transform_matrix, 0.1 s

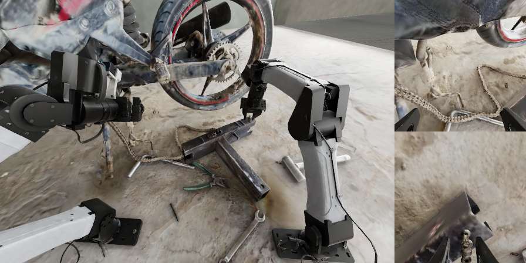R 459 -196 114, 13 -3 -99, -19 -98 1, 32. L 275 257 293, 83 1 -56, 0 -100 -2, 95. Camera -86 1 554, 71 7 -70, 6 -100 -3
right matrix: 0.973 -0.189 0.128 0.459 -0.187 -0.982 -0.033 -0.196 0.132 0.009 -0.991 0.114; gripper: 0.032
left matrix: 0.564 0.003 0.826 0.275 -0.014 -1.000 0.014 0.257 0.826 -0.019 -0.564 0.293; gripper: 0.095

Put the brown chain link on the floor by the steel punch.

right matrix: 0.975 -0.189 0.120 0.458 -0.187 -0.982 -0.034 -0.196 0.124 0.011 -0.992 0.110; gripper: 0.022
left matrix: 0.564 0.004 0.826 0.275 -0.014 -1.000 0.014 0.257 0.826 -0.019 -0.563 0.293
